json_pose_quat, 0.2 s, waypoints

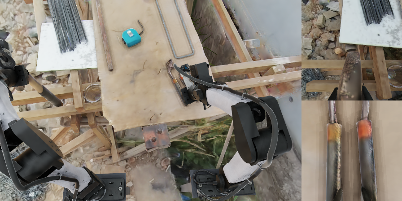R 363 -137 19, 40 15 -90, 36 -93 0, 21. L 388 470 196, 62 7 -78, 12 -99 1, 27. Camera -22 23 872, 39 0 -92, -4 -100 -1
{"right": {"position": [0.363, -0.137, 0.019], "rotation": [0.039, -0.959, -0.179, -0.218], "gripper": 0.021}, "left": {"position": [0.388, 0.470, 0.196], "rotation": [0.017, -0.941, -0.060, -0.333], "gripper": 0.027}}

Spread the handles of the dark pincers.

{"right": {"position": [0.364, -0.137, 0.020], "gripper": 0.032}, "left": {"position": [0.386, 0.469, 0.164], "rotation": [0.017, -0.940, -0.060, -0.336], "gripper": 0.000}}
